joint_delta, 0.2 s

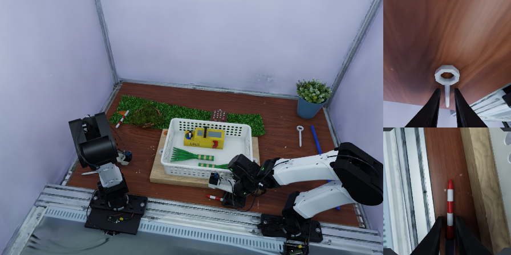R joints 67 66 21 -18 -10 -11, 67 -77 14, 2 46 -89, 99 -15 -5, 28. L joints 33 72 30 -46 -10 103, 127 421 15, -5 16 -99, -94 -35 -1, 28. Camera -440 -13 882, 70 9 -71, 15 -99 1

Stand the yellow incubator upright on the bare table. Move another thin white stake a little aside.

R500477522454508499501 L497487517469500496499
